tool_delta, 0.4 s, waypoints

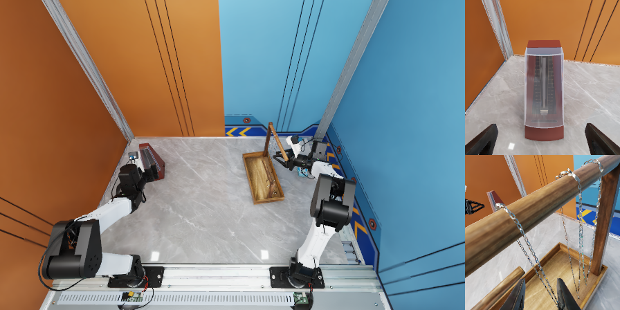R 204 708 592, -85 21 48, 52 26 81, 34. L -413 724 542, -19 36 91, 98 1 20, 92. Camera 881, -1 77 64, 100 1 0

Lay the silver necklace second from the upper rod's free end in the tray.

R493507514496499499501 L499500499499501500501
